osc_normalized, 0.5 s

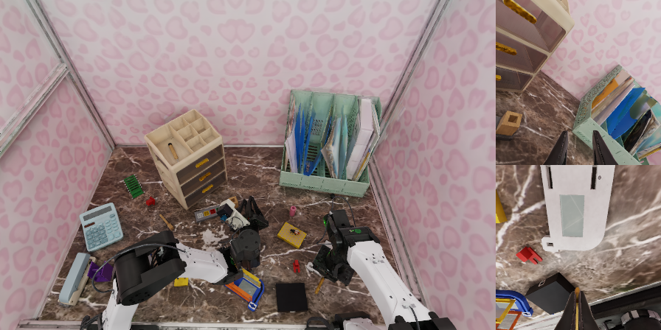R 161 -273 83, 0 8 -100, -56 -83 -7, 5. L 344 -44 182, 100 3 0, 3 -75 67, 26. Camera -103 -57 912, 63 2 -77, 1 -100 -1

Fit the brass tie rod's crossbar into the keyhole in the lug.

[0.303, 0.257, 0.603, 0.431, -0.040, -0.306, 1.00, 0.000, 0.000, 0.000, 0.000, 0.000, 0.000, 0.44]
